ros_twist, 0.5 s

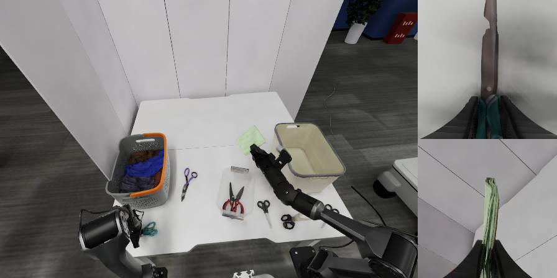R 376 -132 367, 97 22 -9, 6 -60 -80, 7. L 204 399 12, -1 0 -100, 96 29 -1, 19. Camera -94 70 936, 69 -3 -73, -7 -100 -3

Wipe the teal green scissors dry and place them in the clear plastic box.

right_twist: {linear: {x: 0.000, y: 0.000, z: 0.000}, angular: {x: 0.00, y: 0.00, z: 0.00}}
right_gripper: {position: 0.000}
left_twist: {linear: {x: 0.000, y: -0.007, z: 0.050}, angular: {x: 0.00, y: -0.02, z: -0.04}}
left_gripper: {position: 0.000}
